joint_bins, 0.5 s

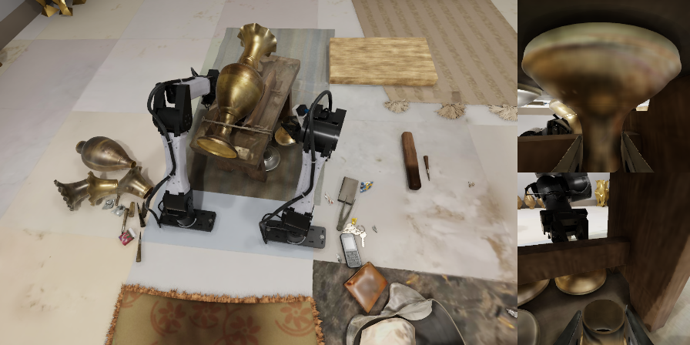R joints -12 123 45 60 -70 -17, 422 -113 88, 50 86 -10, 86 -50 1, 36. L joints -1 129 96 -47 50 -105, 455 55 71, 10 -76 -64, 99 15 -2, 33. Camera -247 -184 855, 48 16 -86, 17 -98 -8

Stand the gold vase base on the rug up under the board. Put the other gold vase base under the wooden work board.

124 128 128 123 124 122 142 127 128 127 129 127 127 0
